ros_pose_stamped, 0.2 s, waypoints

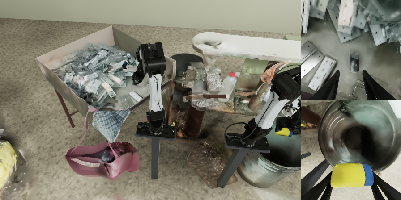R 105 -446 -3, 14 0 -99, -10 -99 -1, 77. L 336 396 52, 15 31 -94, 98 -20 9, 55. Camera -635 168 909, 68 10 -72, 15 -99 0
right_pose: {position: {x: 0.1054, y: -0.4461, z: -0.0027}, orientation: {x: -0.996, y: 0.050, z: -0.070, w: 0.004}}
right_gripper: {position: 0.0767}
left_pose: {position: {x: 0.3362, y: 0.3961, z: 0.0521}, orientation: {x: -0.757, y: -0.630, z: -0.157, w: 0.073}}
left_gripper: {position: 0.0550}

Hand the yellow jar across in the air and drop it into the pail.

right_gripper: {position: 0.0359}
left_pose: {position: {x: 0.3436, y: 0.3967, z: 0.0563}, orientation: {x: -0.744, y: -0.646, z: -0.153, w: 0.077}}
left_gripper: {position: 0.0539}
